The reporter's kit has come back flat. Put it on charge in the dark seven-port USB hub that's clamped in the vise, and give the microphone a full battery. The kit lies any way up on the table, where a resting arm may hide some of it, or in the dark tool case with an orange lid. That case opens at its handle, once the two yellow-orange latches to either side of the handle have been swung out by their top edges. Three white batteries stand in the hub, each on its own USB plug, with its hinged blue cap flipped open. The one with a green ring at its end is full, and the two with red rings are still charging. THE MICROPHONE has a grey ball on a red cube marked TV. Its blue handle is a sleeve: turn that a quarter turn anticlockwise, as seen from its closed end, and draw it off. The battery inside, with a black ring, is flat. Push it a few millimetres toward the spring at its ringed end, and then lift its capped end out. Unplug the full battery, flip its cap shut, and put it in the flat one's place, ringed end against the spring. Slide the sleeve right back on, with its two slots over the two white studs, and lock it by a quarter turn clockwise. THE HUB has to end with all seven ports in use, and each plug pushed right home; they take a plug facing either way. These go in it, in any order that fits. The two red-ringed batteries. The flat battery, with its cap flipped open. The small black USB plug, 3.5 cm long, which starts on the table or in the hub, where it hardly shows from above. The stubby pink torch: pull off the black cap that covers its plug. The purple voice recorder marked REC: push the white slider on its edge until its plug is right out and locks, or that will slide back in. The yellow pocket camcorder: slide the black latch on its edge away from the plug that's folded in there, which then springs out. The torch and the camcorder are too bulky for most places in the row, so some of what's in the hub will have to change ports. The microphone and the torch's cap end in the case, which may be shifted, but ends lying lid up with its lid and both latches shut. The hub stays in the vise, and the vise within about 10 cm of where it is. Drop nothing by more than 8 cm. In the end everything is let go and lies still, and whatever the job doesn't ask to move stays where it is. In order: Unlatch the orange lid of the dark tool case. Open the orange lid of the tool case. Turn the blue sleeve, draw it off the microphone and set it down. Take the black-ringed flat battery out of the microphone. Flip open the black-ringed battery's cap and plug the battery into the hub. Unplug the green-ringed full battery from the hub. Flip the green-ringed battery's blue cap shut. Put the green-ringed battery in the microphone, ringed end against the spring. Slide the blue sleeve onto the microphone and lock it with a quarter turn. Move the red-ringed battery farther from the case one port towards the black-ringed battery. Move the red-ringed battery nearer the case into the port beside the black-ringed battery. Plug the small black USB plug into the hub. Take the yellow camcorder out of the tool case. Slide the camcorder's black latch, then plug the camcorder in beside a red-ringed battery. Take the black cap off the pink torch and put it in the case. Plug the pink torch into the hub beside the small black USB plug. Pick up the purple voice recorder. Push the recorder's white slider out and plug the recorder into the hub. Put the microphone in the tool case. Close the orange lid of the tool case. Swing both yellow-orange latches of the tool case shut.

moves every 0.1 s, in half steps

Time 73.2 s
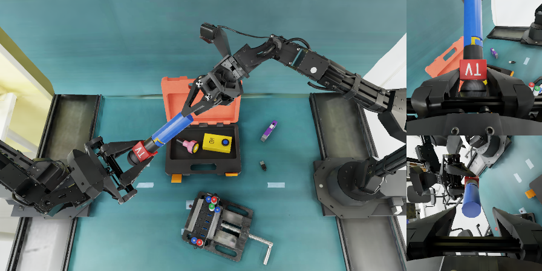C565 R491618321424557467536578551059 L466639309572526564559527424040

R503496497 L503496497
hold
hold
hold
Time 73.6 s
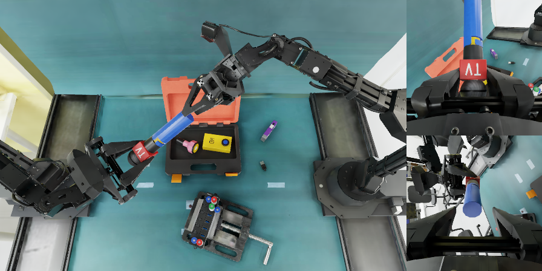C565 R491617321424556467536578551059 L466639309572526564559527424040

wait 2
R490508494
R482512486500498500500
R476516484
R480518481
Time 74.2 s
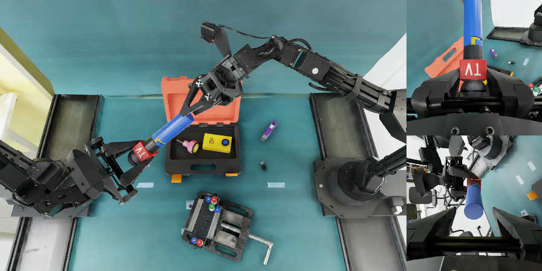C565 R490617320423555468535579551059 L466639309572526564559527424040

R476522484
R478522485499496497500
R476522486
R476518484
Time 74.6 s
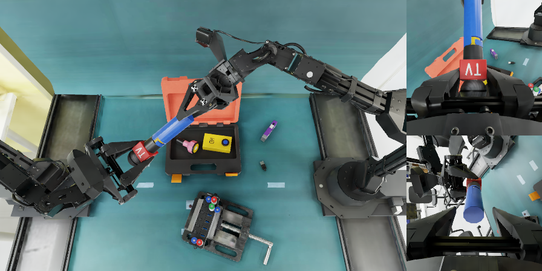C565 R488619319423555467535579551059 L466639309572526564559527424040

R476516484498496499500
R477516482
R482512486
R487508490
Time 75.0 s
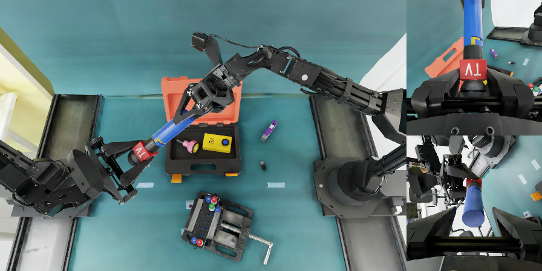C565 R486621318424555466535579550059 L466639309572526564559527424040

R489506491
R490506494
R489506491
R489508491
R492504493
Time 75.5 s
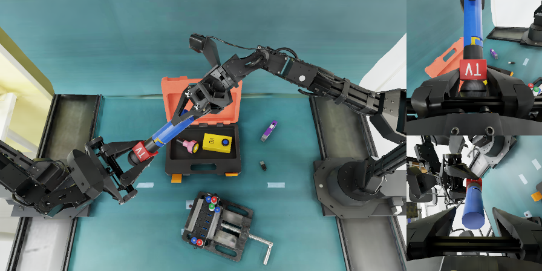C565 R485621317424555466535579550059 L466639309572526564559527424040

R495502496
hold
hold
hold
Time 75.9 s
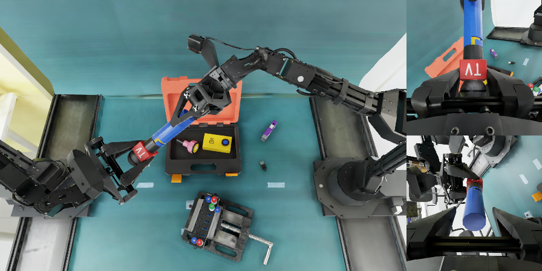C565 R485621317424555465535579550059 L466639309572526564559527424040

R500502500500500500460
R500500500500500500460
R500500500500500500460
R500500500500500500468
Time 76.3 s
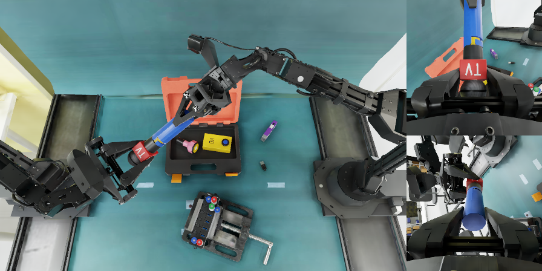C565 R485621317424555465534579551032 L466639309572526564559527424040

R500498500500500500468
R501500498500500500468
R500500500527480513490
R500500500556462527490
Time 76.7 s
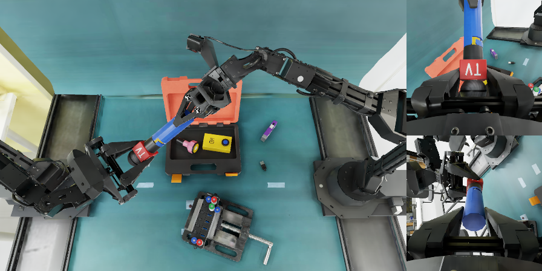C565 R485621317424555465526574561032 L466639309572526564559527424040

R500500500570450535490
R502502501574450536490
R501500498574450536490
R500500500572450536490
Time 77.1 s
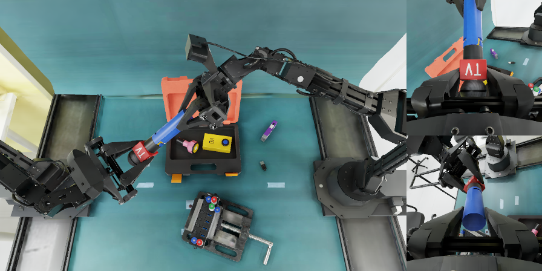C565 R485622316423554466486537592032 L466639309572526564559527424040

R501502498572448536490
R503500499572448536490
R502502501572450536490
R502502501572450536490
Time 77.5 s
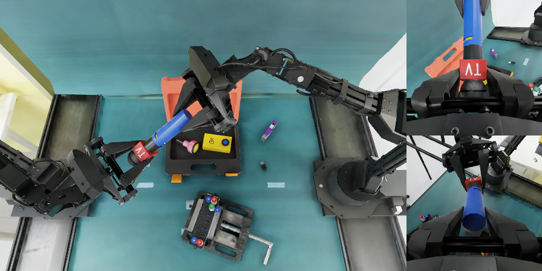C565 R486622316422552465451484586032 L466639309572526565559527424040

R503500499543470522490
R503502499515490506490
hold
hold
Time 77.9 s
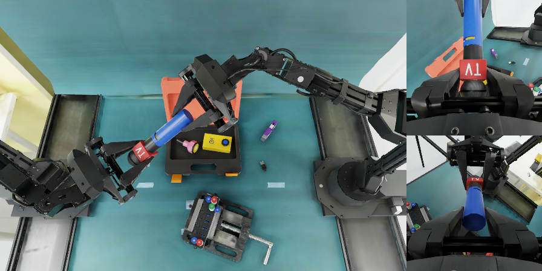C565 R486622316422552465445470578032 L466639309572526565559527424040

hold
R505496504 L498504499
R509492510498504499490 L499506497501500503490
R513488512 L499506497
R516486513 L499506497
R524480514 L498504499
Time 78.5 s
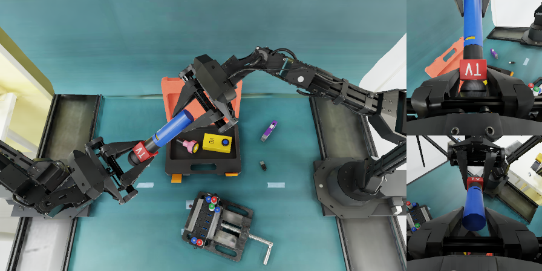C565 R486622316423553465445471578032 L466639308572526565559527424040

R532476517 L498502499
R544468524 L498498499
R552464527496502499490 L500500500500500500490
R559458530
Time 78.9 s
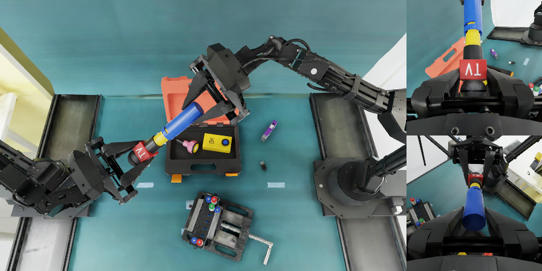C565 R493618319423553465444471578032 L466638308572525564558528424040

R559458530
R546466525
R539468522 L497502503
R536470519
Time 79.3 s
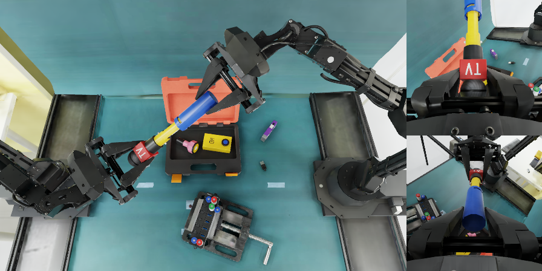C565 R500614323423554464444472578032 L467638308572525564558528424040

R535470521
R530472516
R522478511
R518482509
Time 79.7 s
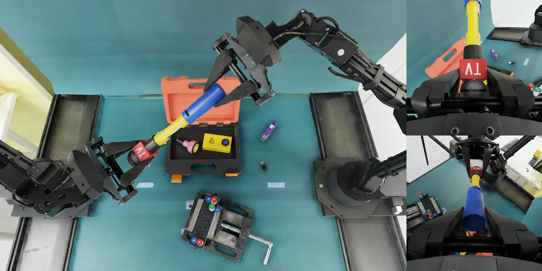C565 R503611325423554465444472578032 L466638308572525564558528424040

R518480509
R520478510
R519478507
R519478507
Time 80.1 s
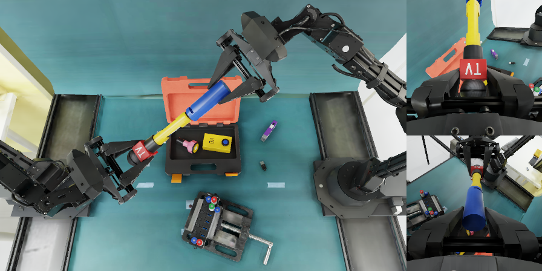C565 R506610326424554465444473578032 L466638309572525565559528424040

R515480506
R511484504
R507486503
R506488502
R506488502
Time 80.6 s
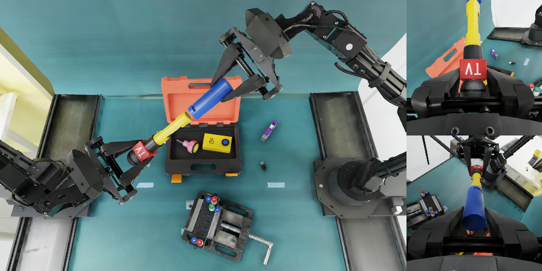C565 R507609326424554465444472578032 L466638309572525565559528424040

R506490502
R505492504
R502494501
hold
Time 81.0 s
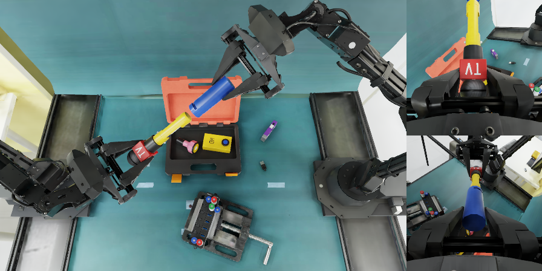C565 R507608327423553465445472579032 L466638309572525565559528424040

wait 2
R517524490502502494490
R535546482503502486490
R547564476506502481490
R544574470507500477490
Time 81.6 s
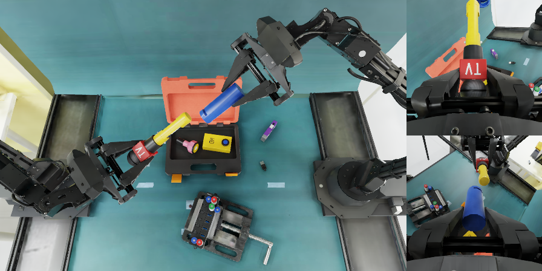C565 R514613325425558468445473579032 L466638309572525565559528424040

R544578460507496477490
R541578456507494477490
R542576454508492475490
R542578454508490475490
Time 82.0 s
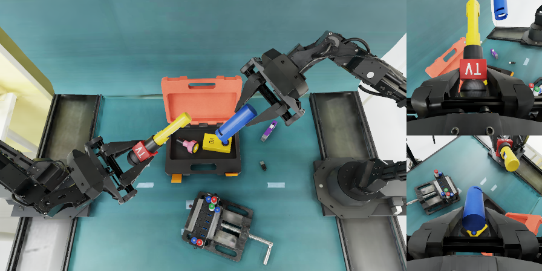C565 R521623318434568470440475576032 L466638309572525565559528424040

R544576455508490475490
R545578458509488473490
R547580459510488474490
R545580458510486474490
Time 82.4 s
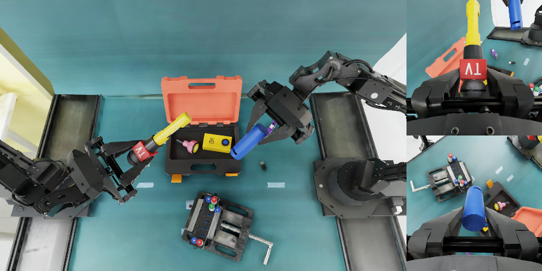C565 R529634311444578470433479571032 L466638309572525565559528424040

R547580459510486474490
R548584461513484473490
R549582464513484473490
R549582468515482474490
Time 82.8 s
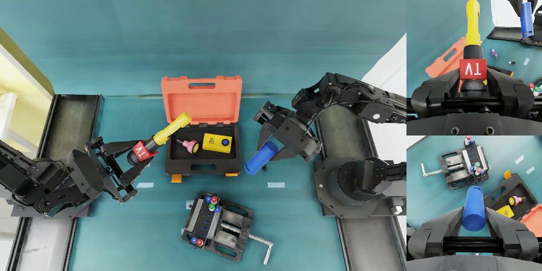C565 R537644305457586473425482563032 L466638309572525565559528424040

R551586471516482472490
R545580475515484474490
R543582479517482474490
R545586484519480475490
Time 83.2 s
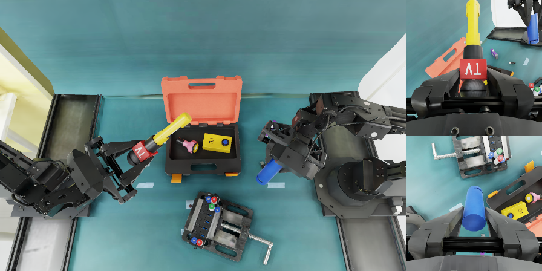C565 R544655301470593478417486554032 L466638309572525565559528424040

R538578485518482477490
R536580491520482478490
R537588493521480474490
R532576496520482478490
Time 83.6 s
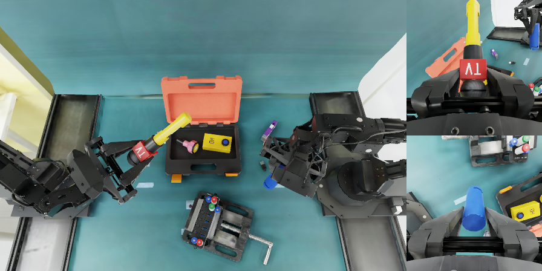C565 R549666300481597486411489544032 L466638309572525565559528424040

R528584500520482478490
R526594506522482477490
R523590507520482478490
R519586507516486481490
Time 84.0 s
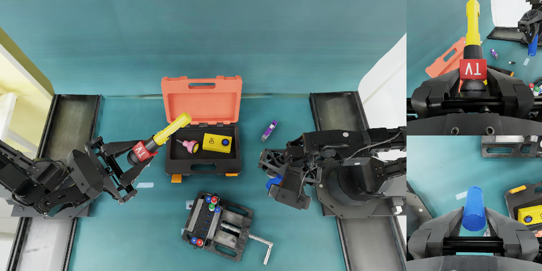C565 R551678300490599495407492535032 L466638309572525565559528424040

R515582506513488484490
R514574508512490486490
R513564505510492487490
R514556503507492488490
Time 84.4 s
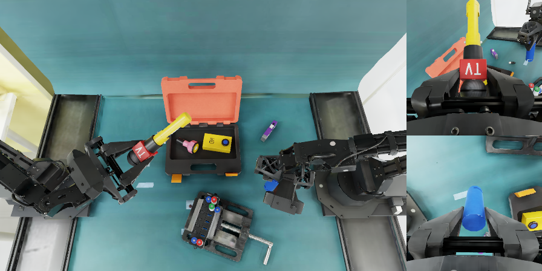C565 R551687301493600500405494531032 L466638309572525565559528424040

R513548501504494491490
R515544500504496491490
R515538500504496491490
R515538500504496491490
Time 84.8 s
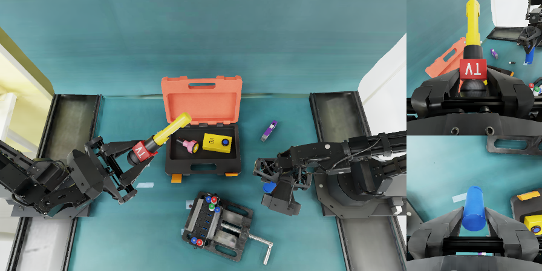C565 R551691301493600500405494531032 L466638309572525565559528424040

R515538500504496491490
R515536500504496491490
R515532500504496491490
R516526498502496490490
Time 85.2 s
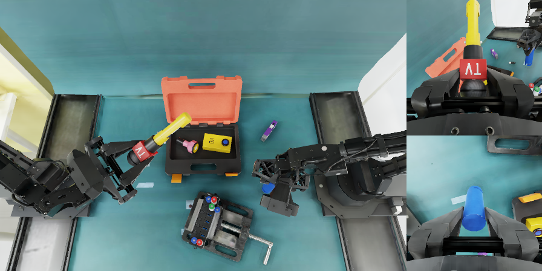C565 R550693301494600500405494531032 L466638309572525565559528424040

R517524500502496490490
R518522499502496490490
R517520500503496493490
R517520500503496493490
R517520500503496493490
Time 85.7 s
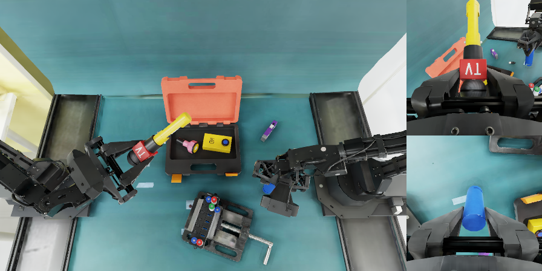C565 R551695301495600501405495531032 L466638309572525565559528424040

R513514501503496493490
R507508499
R503504499
hold
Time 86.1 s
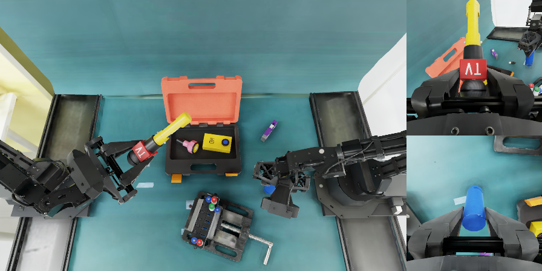C565 R552696301497600501404497529032 L466638309572525565559528424040

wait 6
R500506500
R502512501
R500510500
R498512499
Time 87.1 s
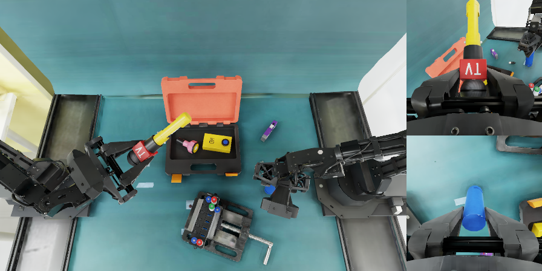C565 R553698301498600502404497529032 L466638309572525565559528424040

R498514499
R498512499
R500512500
R500514500
